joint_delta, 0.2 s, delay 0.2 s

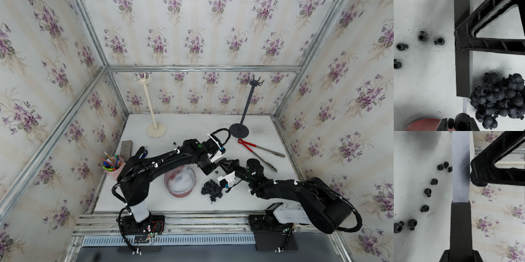R joints 30 76 13 46 -21 -94, 262 -81 117, 60 75 -27, 19 19 96, 17. L joints -54 98 81 -54 0 1, 227 -10 134, 19 -26 -95, -81 -58 0, 19. Camera -159 62 874, 65 -1 -76, -1 -100 1

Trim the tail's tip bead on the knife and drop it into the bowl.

R499499502516494503483 L501410404506503502487
